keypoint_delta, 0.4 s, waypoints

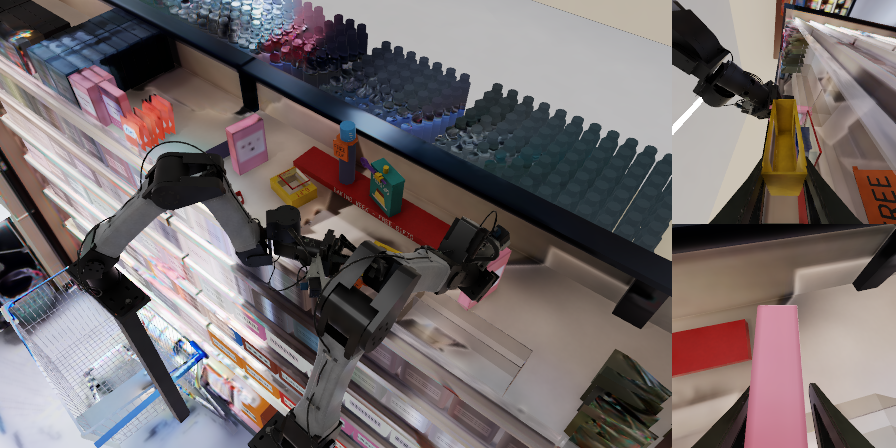R 306 921 657, 58 70 42, 59 -1 -81, 55. L 55 917 682, 95 3 -30, -8 99 -13, 36. Camera 1023, 0 75 66, 100 0 0

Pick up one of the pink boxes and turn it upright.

R500500500522499470475500535 L500499502504464506498535497
